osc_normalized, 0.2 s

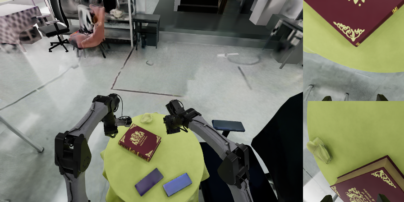R 450 -8 143, 37 29 -88, -84 -29 -45, 49. L 382 302 147, -1 1 -100, -94 -34 1, 51. Camera -46 67 850, 71 3 -71, 7 -100 2

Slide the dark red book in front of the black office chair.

[-0.007, -0.001, -0.067, -0.029, 0.024, -0.001, -0.07, -0.001, -0.001, -0.061, -0.001, -0.006, 0.000, -0.09]
